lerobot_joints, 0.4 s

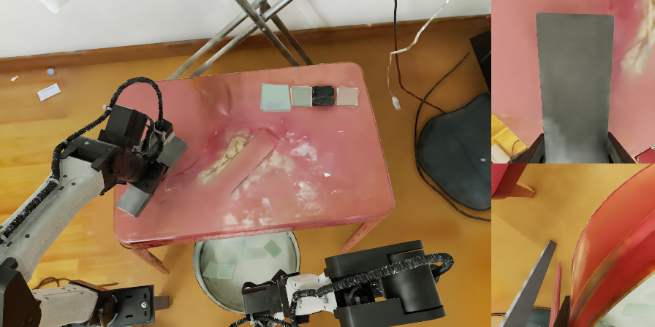R joints 94 108 32 -15 -1 -39, -16 -96 -95, -1 -2 -100, 74 67 -2, 4. L joints -23 86 58 -47 3 14, 278 181 82, 20 -14 -97, -60 -80 -1, 52. Camera 3 -9 856, 33 -3 -94, -11 -99 -1
{"right_j1.pos": 93.7, "right_j2.pos": 108.1, "right_j3.pos": 32.1, "right_j4.pos": -15.3, "right_j5.pos": -0.6, "right_j6.pos": -38.8, "right_grip.pos": 4, "left_j1.pos": -23.4, "left_j2.pos": 86.3, "left_j3.pos": 57.8, "left_j4.pos": -47.2, "left_j5.pos": 3.0, "left_j6.pos": 13.6, "left_grip.pos": 55}

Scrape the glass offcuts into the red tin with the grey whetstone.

{"right_j1.pos": 93.7, "right_j2.pos": 108.1, "right_j3.pos": 32.1, "right_j4.pos": -15.3, "right_j5.pos": -0.6, "right_j6.pos": -38.8, "right_grip.pos": 0, "left_j1.pos": -23.1, "left_j2.pos": 86.5, "left_j3.pos": 58.3, "left_j4.pos": -48.5, "left_j5.pos": 3.0, "left_j6.pos": 11.9, "left_grip.pos": 11}
